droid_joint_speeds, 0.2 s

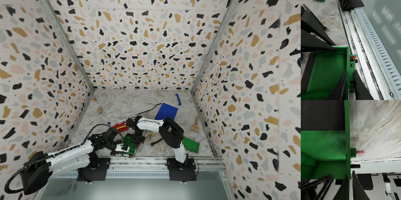R joints 59 113 79 -65 -30 71, 97 21 51, -49 14 -86, -25 -97 -1, 7. L joints -45 54 19 -29 38 51, 64 95 57, -18 -69 -70, -97 25 0, 18. Camera -133 -52 872, 64 -3 -76, 0 -100 4

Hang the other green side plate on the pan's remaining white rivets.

[-0.01, 0.00, 0.01, 0.00, 0.02, -0.01, 0.63, 0.00, 0.00, 0.00, 0.00, 0.00, 0.00, 1.00]
